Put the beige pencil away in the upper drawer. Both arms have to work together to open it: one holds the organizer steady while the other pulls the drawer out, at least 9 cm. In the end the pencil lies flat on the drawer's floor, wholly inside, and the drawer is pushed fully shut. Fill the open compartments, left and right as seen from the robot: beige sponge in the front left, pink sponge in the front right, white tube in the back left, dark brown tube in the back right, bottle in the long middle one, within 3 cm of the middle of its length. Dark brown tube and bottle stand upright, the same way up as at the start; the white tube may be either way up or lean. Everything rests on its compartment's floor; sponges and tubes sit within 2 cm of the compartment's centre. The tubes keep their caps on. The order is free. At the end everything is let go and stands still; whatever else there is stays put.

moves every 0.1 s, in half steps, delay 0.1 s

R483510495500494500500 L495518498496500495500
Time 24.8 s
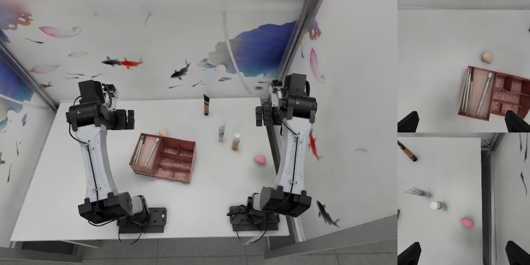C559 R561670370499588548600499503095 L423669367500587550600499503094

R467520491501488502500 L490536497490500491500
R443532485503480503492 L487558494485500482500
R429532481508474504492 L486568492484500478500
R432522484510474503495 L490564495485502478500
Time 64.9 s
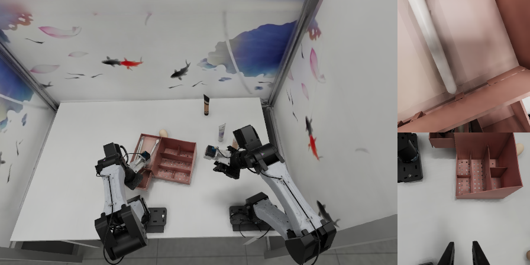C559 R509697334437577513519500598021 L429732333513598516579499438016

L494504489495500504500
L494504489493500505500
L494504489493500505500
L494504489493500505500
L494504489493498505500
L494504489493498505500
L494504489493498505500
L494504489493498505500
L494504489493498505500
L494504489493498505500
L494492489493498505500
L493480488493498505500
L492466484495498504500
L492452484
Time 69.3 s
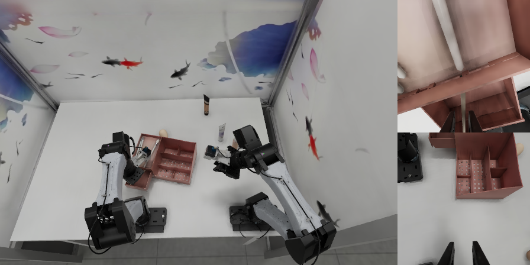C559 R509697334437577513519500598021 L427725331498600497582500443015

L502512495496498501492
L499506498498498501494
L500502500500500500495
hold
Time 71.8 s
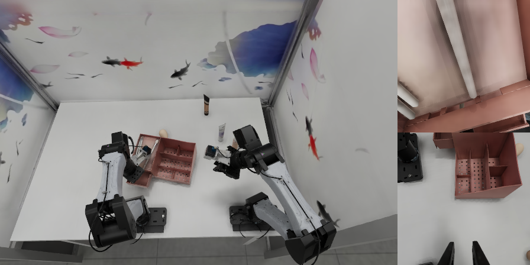C559 R509697334437577513519500598021 L427728335503600503582499443003

L500518506507506495500
L501516508503506497500
L502516506503506497500
L501516508503506497500
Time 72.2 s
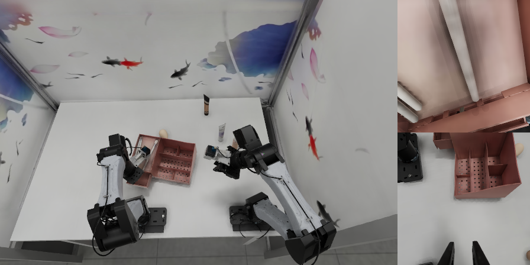C559 R509697334437577513519500598021 L427728335505600506582499443003

L501516508502506499500
L501516508502506499500
L501516508502506499500
L500516506502506499500
L500516506502506499500
L500516506
L500516506
L500516506502506499500
L500510506498506501500
L500504504495504504500
L500498504491504505500
L499492503488502509500
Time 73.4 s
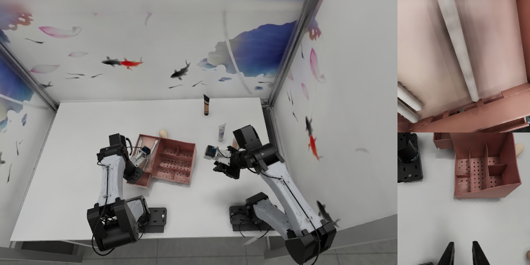C559 R509697334437577513519500598021 L427728335504600505581500442003

L499488498486500509500
L498484494486500509500
L497486492489498506500
L498488494492498503500
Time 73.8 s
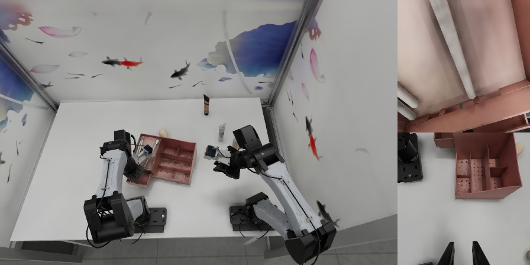C559 R509697334437577513519500598021 L428727335500600499580500440003

L499490496
L499492498
L500492500
L500490500
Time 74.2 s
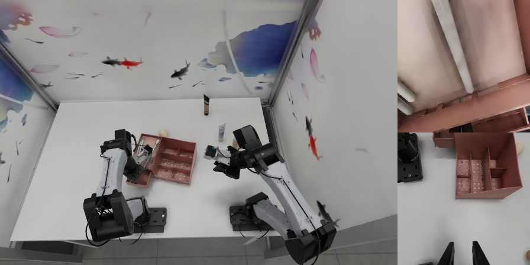C559 R509697334437577513519500598021 L427727335499600497581499441003

L500490500
L500490500
L501492502
L501496502
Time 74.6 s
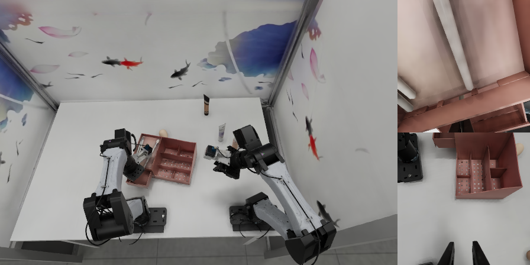C559 R509697334437577513519500598021 L427726335499600496581499441003

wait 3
L500496500504502499500
L500492500506504498500
L500492500506504498500
L503494501506504498500
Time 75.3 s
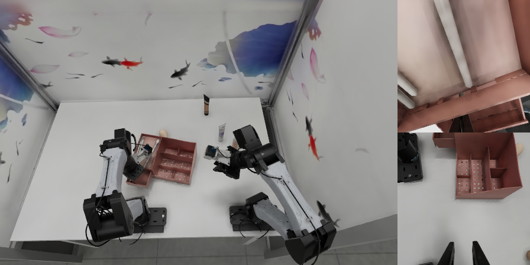C559 R509697334437577513519500598021 L427726335499600497581499441003

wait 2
L502500506
L502500512
L504500516
L504502522
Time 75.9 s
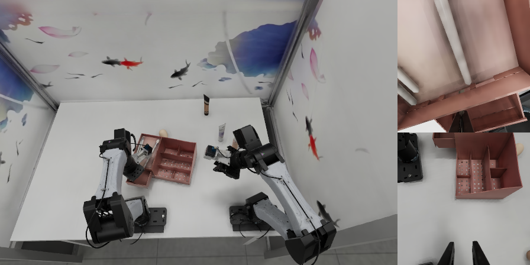C559 R509697334437577513519500598021 L427725335498600498580500440003

L504504518
L505504513
L504502511
L504502511
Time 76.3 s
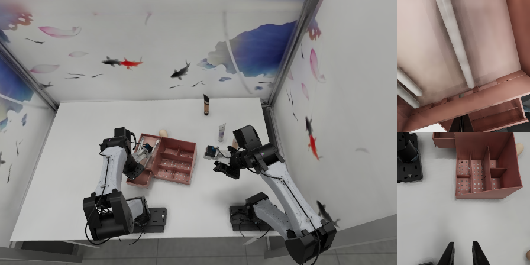C559 R509697334437577513519500598021 L427725336499600497580499440003

L504502511
L503502509
L503502509
L502500506
hold
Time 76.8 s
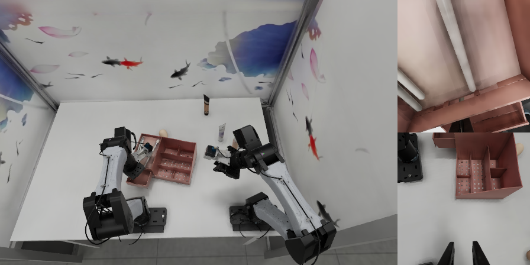C559 R509697334437577513519500598021 L428725337499600498580499440003

hold
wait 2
L500506500505502496500
L501510502509502490500
L500518500516502486500
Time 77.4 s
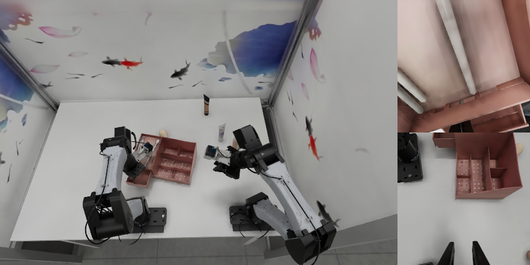C559 R509697334437577513519500598021 L428725338501600500580499440003

L500524496518502485500
L504528494518506485500
L506526500517508487500
L506520500513508489500
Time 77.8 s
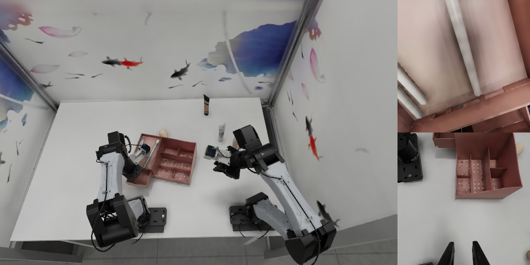C559 R509697334437577513519500598021 L427728338507599508581499441003

L504518500512506491500
L504518500512506491500
L506522498512506491500
L505522496511506490500
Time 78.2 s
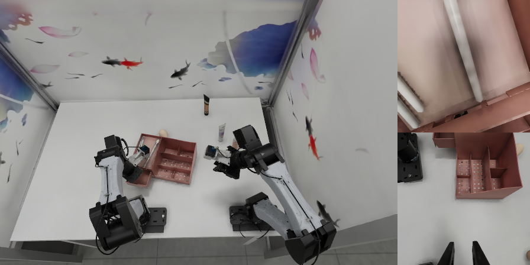C559 R509697334437577513519500598021 L428730338512598514580499439003

L505518496508506493500
L504512499507504495500
L506508498503504497500
L505508496
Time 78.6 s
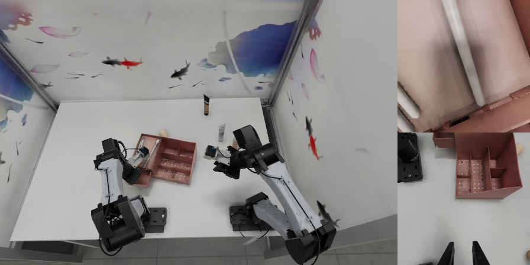C559 R509697334437577513519500598022 L428731338515597517579499438003

L504508494
L504508494
L502508495
L503504497
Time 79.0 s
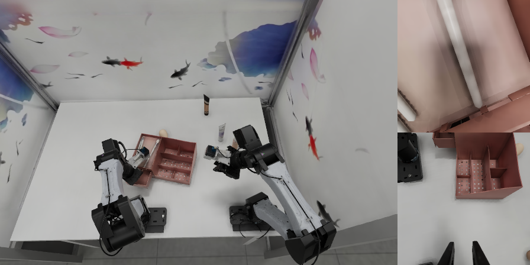C559 R509697334437577513519500598022 L428732338516597517578499438003

hold
hold
hold
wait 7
L499502498500500500514
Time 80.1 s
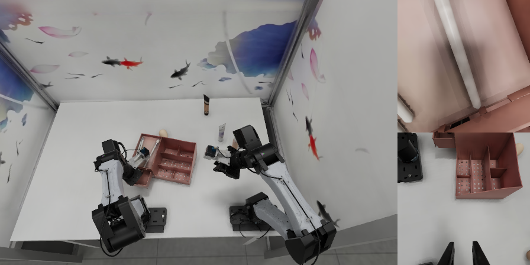C559 R509697334437577513519500598022 L428732338516597518578499438003

L499502498500500500509
L499502498500500500505
hold
hold
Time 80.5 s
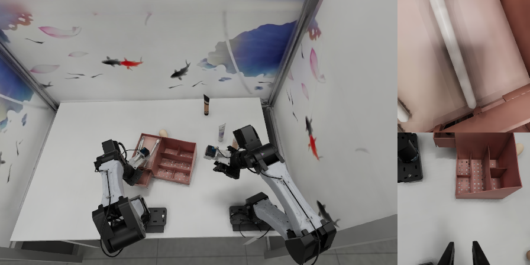C559 R509697334437577513519500598022 L429732338516597518578499438013

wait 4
L497490497
L497478492
L496464489
L494448489
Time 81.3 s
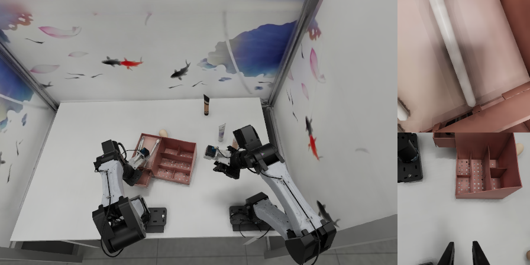C559 R509697334437577513519500598022 L428732337517597518578498438012

L493436486
L492432477
L494446472
L500460472
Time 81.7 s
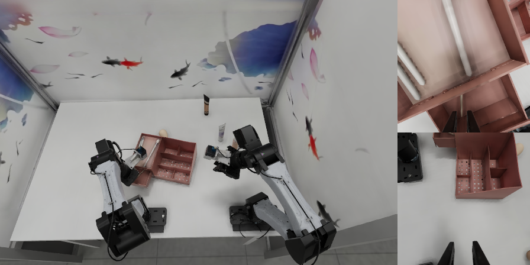C559 R509697334437577513519500598022 L427725335515597519579500439012

L504472475
L501474480
L499472485
L498472488
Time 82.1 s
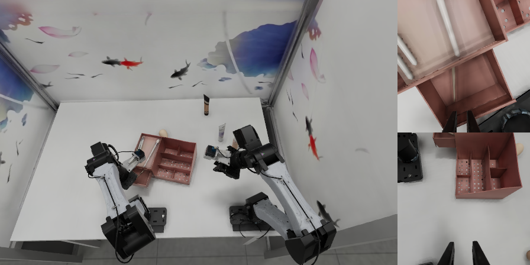C559 R509697334437577513519500598022 L426723331516597517579498439012

L499474492
L501476497
L503478501
L501478504
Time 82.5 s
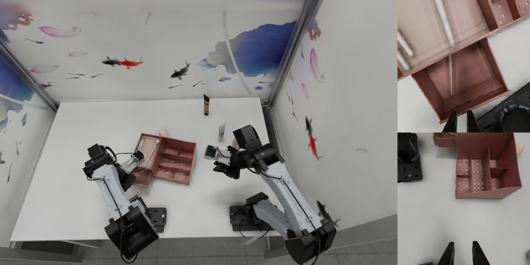C559 R509697334437577513519500598022 L426722329516597517578498438012

L502480506
L500478506
L500484506
L503490503
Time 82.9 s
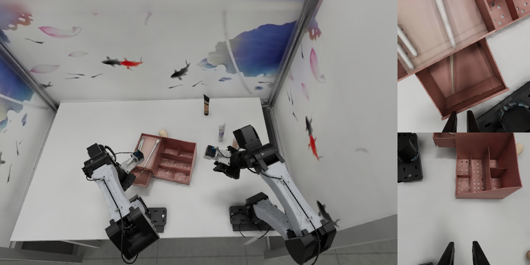C559 R509697334437577513519500598022 L426720329515597518578499438012

L504496500
hold
hold
hold
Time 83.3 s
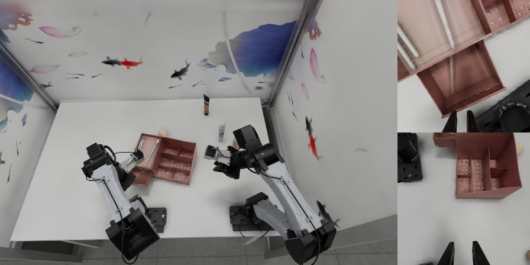C559 R509697334437577513519500598022 L426719329516597518578499437012

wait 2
L493504494498502494500
L489506487493506488500
L482508475489512476495
L483512466486520467495
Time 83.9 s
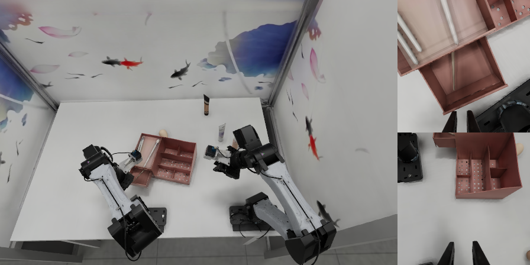C559 R509697334437577513519500598022 L424719328518597518579496439011

L492510471492520473495
L506504481498520484495
L513518489502516495500
L514538491500512496500
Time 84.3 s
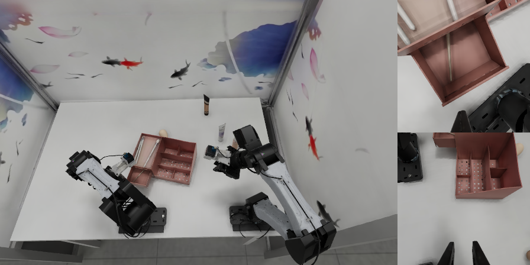C559 R509697334437577513519500598022 L421721325531594512575484436000

L515546499502502489500
L514542510505496483500
L514526527510486475504
L516518537514480469500
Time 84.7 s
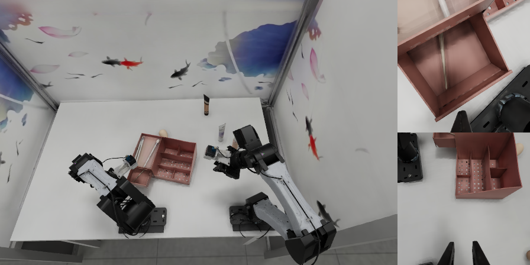C559 R509697334437577513519500598022 L423726325535593513574481435000

L520512544518474461500
L524510549519472459500
L527506550521470458500
L529504549523470458500
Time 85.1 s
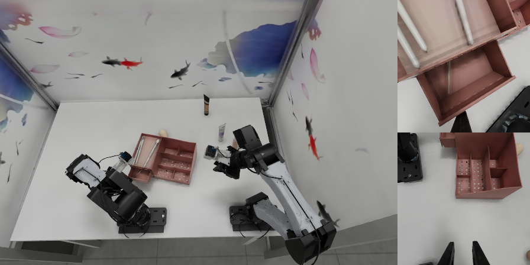C559 R509697334437577513519500598022 L424727332548585524576474441000

L524502536516476469500
L523502534517478470500
L520502531516480473500
L520504525512482474500
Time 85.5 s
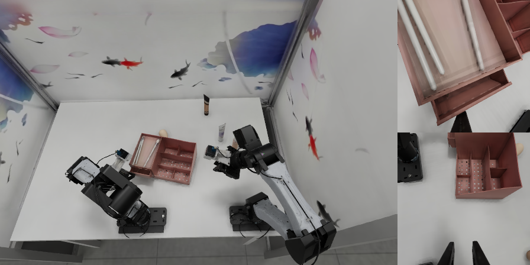C559 R509697334437577513519500598022 L426727337555575537579469447000

L516502522509484478500
L516502520508486482500
L517502517506488483500
L519504517503492484500
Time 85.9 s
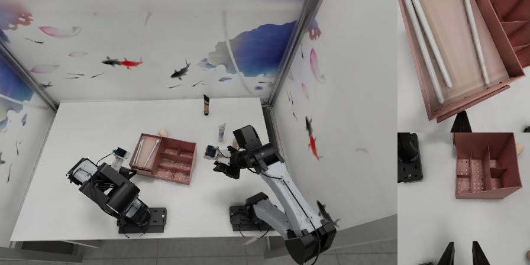C559 R509697334437577513519500598022 L427727341557568545580466450000

L519504517501494487500
L518506515500496489500
L516506509498496490500
L514506503498496490500
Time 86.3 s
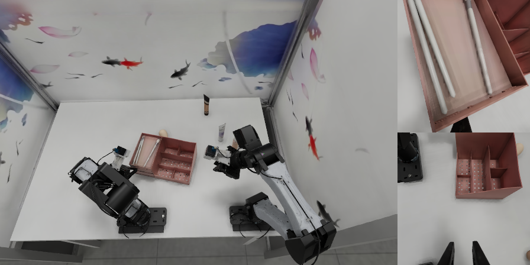C559 R509697334437577513519500598022 L427727343558566547580465451000

L513506501498496490500
L515504499499496492500
L515504499499498492500
L515504499499498492500
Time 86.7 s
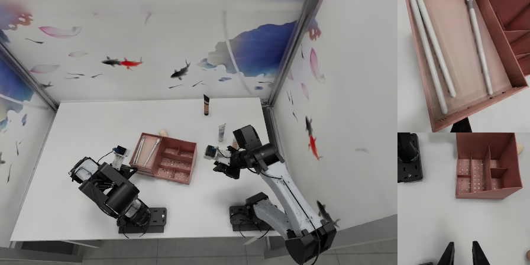C559 R509697334437577513519500598022 L427727344558566547580464452000

L511504500500498494500
L508502499
L504502500
hold
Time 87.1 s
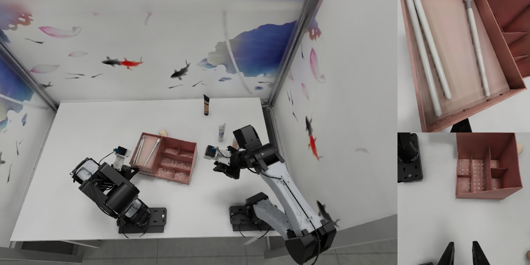C559 R509697334437577513519500598022 L429728343559565548580462453000

hold
hold
hold
R487484517500496500540 L490494484500502500514
R475468537500492500540 L480488469500502500507
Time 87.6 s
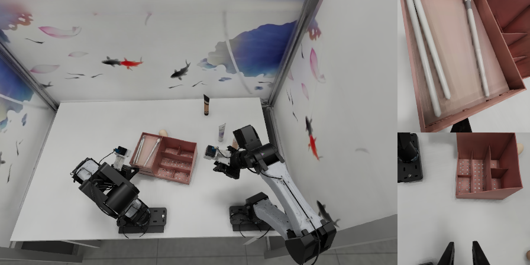C559 R509697334437577513519500598031 L429728344560564548579462453002

R461456557503488501537 L459480470500502500526
R454456566505484502517 L444474476499506503521
R451458563506482504509 L437474479497510503513
R461466540506484504500 L460484478495510504500
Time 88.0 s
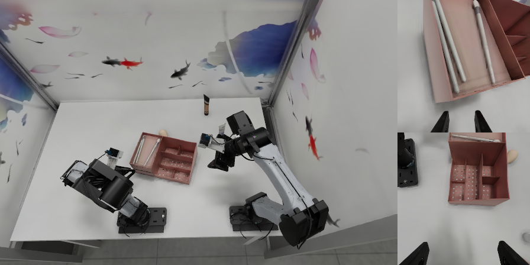C559 R505693343439578509516501599077 L421725342559562552581461455029

R458466541507484506500 L459482475494510502531
R453472547507482506500 L452480475492512503531
R444472561504480505500 L431474474492510501516
R455480546504484505500 L451480476492510501500
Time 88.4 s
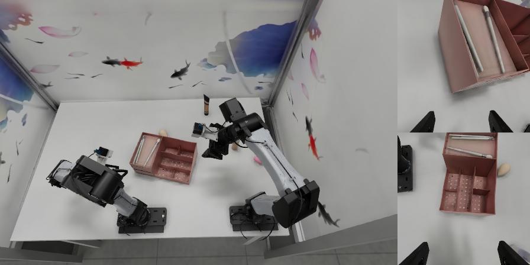C559 R499688352438578507510499599077 L412722342558562552581463454059

R453486545504484505500 L482488475491510499500
R451488546504482505500 L508492476490510497500
R439488561504480505500 L511494477490510497500
R452494543502484506500 L508496480493508498500
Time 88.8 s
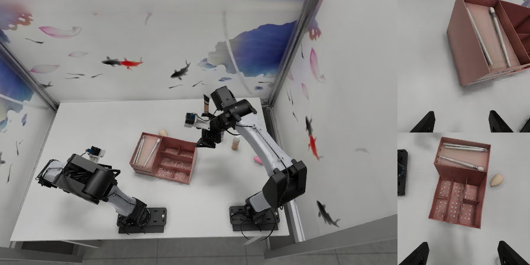C559 R492687362437577505504498600077 L407721341558563552581463454060

R452504539501484504500 L506496481494508500500
R449506542502484506500 L504498482494506500500
R438508557502482506500 L503498484494506500500
R451510541501484504500 L500498489
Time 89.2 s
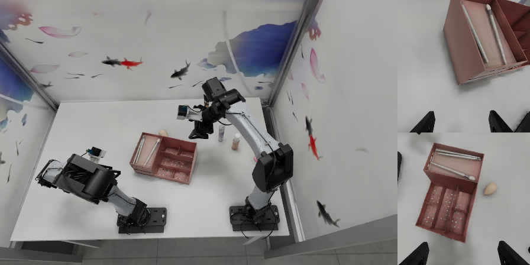C559 R485688371436577502498496600077 L407721340560563549579462453060

R451516539501484504500 L500498494
R448520538502484506500
R438524551502482506500
R450526538500484504500
